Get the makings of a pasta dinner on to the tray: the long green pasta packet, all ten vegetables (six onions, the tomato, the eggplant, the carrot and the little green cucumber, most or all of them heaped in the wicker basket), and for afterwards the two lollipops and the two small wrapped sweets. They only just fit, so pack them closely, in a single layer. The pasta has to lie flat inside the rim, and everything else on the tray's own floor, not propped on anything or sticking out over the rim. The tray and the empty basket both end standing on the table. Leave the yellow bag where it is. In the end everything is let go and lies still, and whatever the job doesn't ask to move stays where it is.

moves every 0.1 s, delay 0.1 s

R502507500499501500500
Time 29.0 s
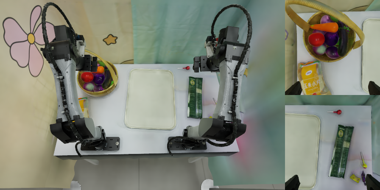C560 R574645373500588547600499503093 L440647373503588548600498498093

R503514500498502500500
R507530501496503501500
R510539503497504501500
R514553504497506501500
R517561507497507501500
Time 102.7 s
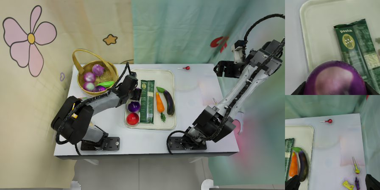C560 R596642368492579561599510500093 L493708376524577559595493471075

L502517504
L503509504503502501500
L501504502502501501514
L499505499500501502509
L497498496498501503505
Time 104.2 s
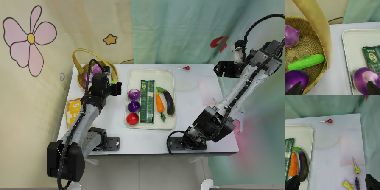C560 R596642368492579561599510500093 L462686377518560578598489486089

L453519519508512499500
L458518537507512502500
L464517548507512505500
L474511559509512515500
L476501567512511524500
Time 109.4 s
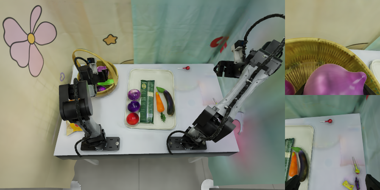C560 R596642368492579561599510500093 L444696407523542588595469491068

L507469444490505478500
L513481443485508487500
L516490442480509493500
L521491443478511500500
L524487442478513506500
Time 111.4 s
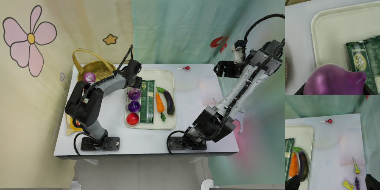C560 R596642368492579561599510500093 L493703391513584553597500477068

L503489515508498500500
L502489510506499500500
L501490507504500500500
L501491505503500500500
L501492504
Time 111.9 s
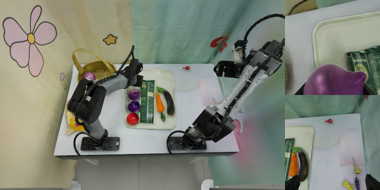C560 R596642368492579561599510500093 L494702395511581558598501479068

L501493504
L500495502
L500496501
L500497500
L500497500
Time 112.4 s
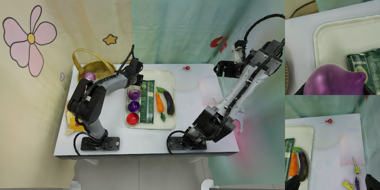C560 R596642368492579561599510500093 L494701396511580559598502479068

L500498500
L500498500
L500498500
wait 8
L501509502500499499500
L502518504501499498500
L502531504
L500547500
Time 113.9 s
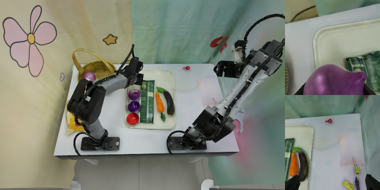C560 R596642368492579561599510500093 L495700398513578562598501479068

L498552497496499501500
L498545497497499500500
L499528499
L499519499
L499515497498499500514
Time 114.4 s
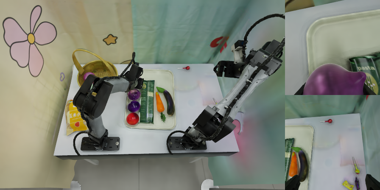C560 R596642368492579561599510500093 L495711398513578562598501479068

L498515495497499500509
L496506493496499501505
L496496492496499501500
L494482488496497501500
L493468486497495500500
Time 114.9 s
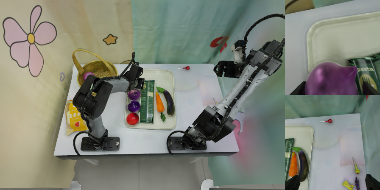C560 R596642368492579561599510500093 L495710398513578562598500479077

L484461472499489498500
L475464458499484498500
L455475445500479499508
L438488437500475500508
L419504444501474503507
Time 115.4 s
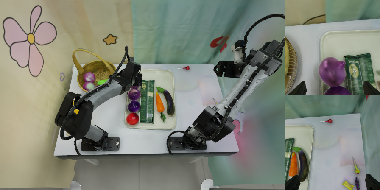C560 R596642368492579561599510500093 L489688388510570570599495491082

L410509454502475505500
L406517474502478507500
L407522489501481508500
L418530509496486509500
L431532525494491507500
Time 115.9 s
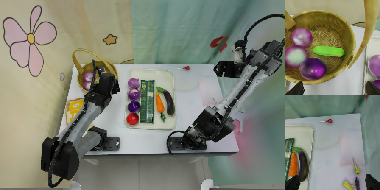C560 R596642368492579561599510500093 L452685376483563576597496524086

L448535540490495505500
L458534547489497504500
L469525552488499504500
L472518552489498504500
L479516541491499503500
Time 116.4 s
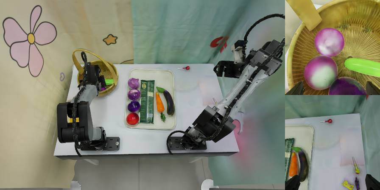C560 R596642368492579561599510500093 L431700391470574560593509536087

L482522526491499503500
L488521507493499502500
L492516500495499501500
L495511498497499501500
L495509498497498500500
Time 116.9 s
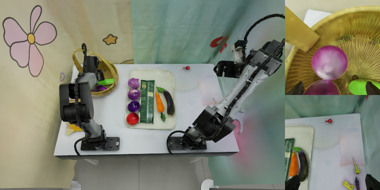C560 R596642368492579561599510500093 L427703401468577556593514534087

L495509498498498500500
L495509498498498500500
L496510497497498500500
L497508497
L499505498
L499501499
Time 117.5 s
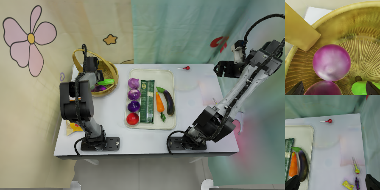C560 R596642368492579561599510500093 L426705401467578554592515535087

L500501499
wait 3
L496504505503497497500
L492507511505493495500
L487517518505494496500
L487522525505497497500
L489520526505499498500
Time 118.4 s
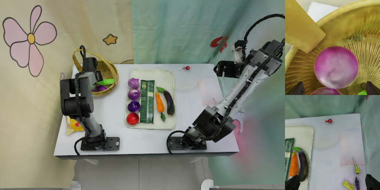C560 R596642368492579561599510500093 L422710403465578551590514541087

L492514525505501498500
L496506518505501499500
L499500512504502499500
L501496508504502499494
L502496507503502499494
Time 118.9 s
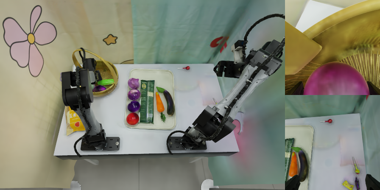C560 R596642368492579561599510500093 L419716408465578552590512543086

L502497506503502499488
L503498505502502499488
L503492504502502499488
L502487503502501500488
L503483502503500499488
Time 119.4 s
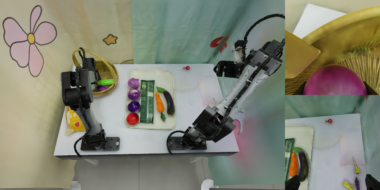C560 R596642368492579561599510500093 L420716409466577554590510542071

L504479502505500499488
L507475502509499498488
L509473504513498497494
L512474504517497496494
L514478503519497495494
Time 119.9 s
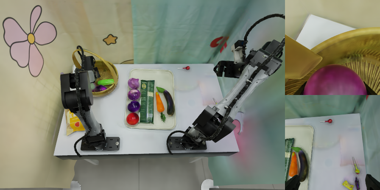C560 R596642368492579561599510500093 L420709411466573560590505544070

L518477504523497493504
L521471506527497492500
L523463504530497491500
L524456501533497490500
L524452490530498490500
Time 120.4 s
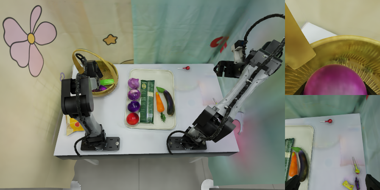C560 R596642368492579561599510500093 L426704410469559574587487547070

L524451479527498490500
L523453467520499492500
L523458459514499494500
L522468454504499497500
L521482450496499499500
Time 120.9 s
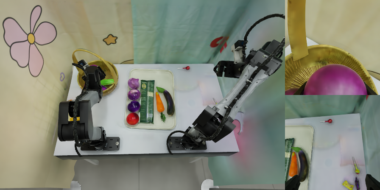C560 R596642368492579561599510500093 L434684400473538589585466540070

L521496448487498502500
L520508447481498503500
L524511447476498505500
L526503448475498507500
L532497453475498508500
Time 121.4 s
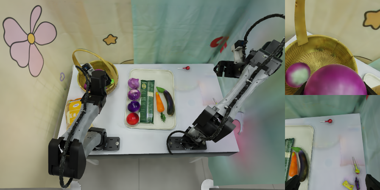C560 R596642368492579561599510500093 L447675384477544587587470539070

L532499455474497510500
L530507465475496510500
L528515474476495511500
L526518489479496510500
L528514501483498508500
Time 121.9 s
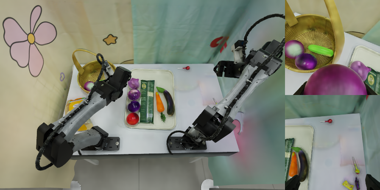C560 R596642368492579561599510500093 L468673375479565573592487538070

L531512520487500506500
L535511533489503504500
L536518549489505503500
L535523559489508502500
L528529565490509502500
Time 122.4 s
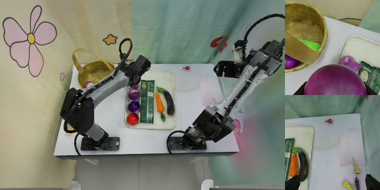C560 R596642368492579561599510500093 L484680389476575561593500536070

L524534566492510502500
L520535556493511502500
L517535549494511502500
L512527532496509502500
L508520520498507502500
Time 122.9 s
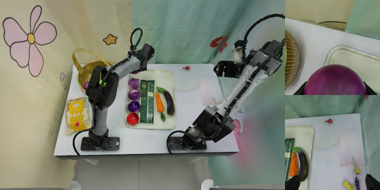C560 R596642368492579561599510500093 L493696413480581555596505528070

L504510508499505502500
L502503503500503501500
hold
hold
L498501499
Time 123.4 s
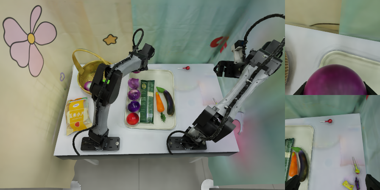C560 R596642368492579561599510500093 L495699417483582555597504523070

L497501499
L497501499
L497501499
L498501499
L498501498
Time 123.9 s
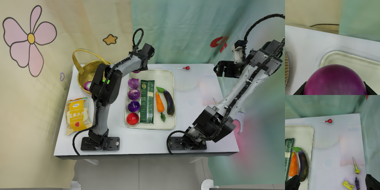C560 R596642368492579561599510500093 L495699417483582555597505523070

L498501498
L499501498
hold
hold
hold
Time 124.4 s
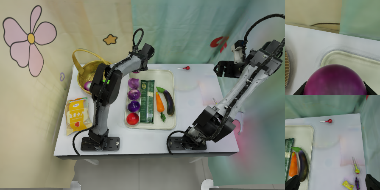C560 R596642368492579561599510500093 L495699417483582555597505522070

hold
L499510501
L498519502499501501500
L499533502
L499544501
L499543501
L500534502
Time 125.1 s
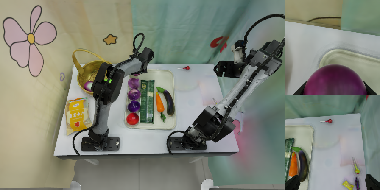C560 R596642368492579561599510500093 L494708417481583553597508522070

L501518504502500498500
L501508504503500498500
L501503503502500498514
L500503501501500499509
L499493499500500499505
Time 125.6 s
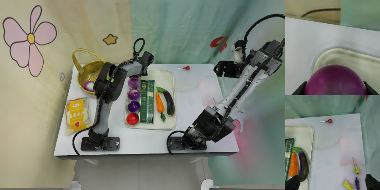C560 R596642368492579561599510500093 L494714417482582554597507522077

L500482499
L496465498499496497500
L494448498498492495500
L481439495495478489494
L468437489492466484494
